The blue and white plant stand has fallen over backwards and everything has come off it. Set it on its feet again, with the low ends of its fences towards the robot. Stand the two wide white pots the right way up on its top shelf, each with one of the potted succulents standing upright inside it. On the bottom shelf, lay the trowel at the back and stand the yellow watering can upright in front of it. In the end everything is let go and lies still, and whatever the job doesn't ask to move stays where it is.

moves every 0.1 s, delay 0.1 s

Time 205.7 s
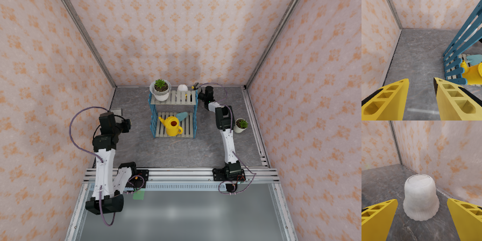C560 R511729450419513557558502582093 L413684355492565575600501510044

R491504498501496501500
R492504498501497501500
R493505497
R495503497
R497501499
hold
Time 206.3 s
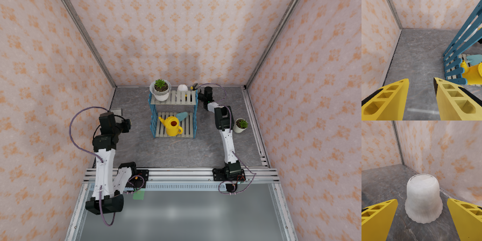C560 R509730450417512555555502583093 L413684355492565575600501510044

hold
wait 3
R498499503
R495499505501500499500
R487500511
R482503513
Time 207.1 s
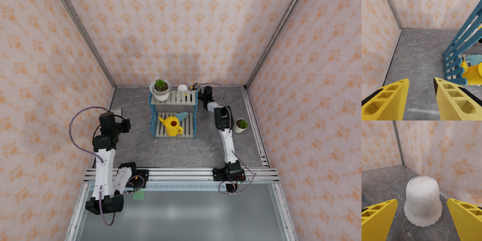C560 R508728451417510555555500584093 L413684355492565575600501510044

R483508510498501498500
R485514507495502497500
R489517507494502497500
R492516510494503497500
R495515510495504497500
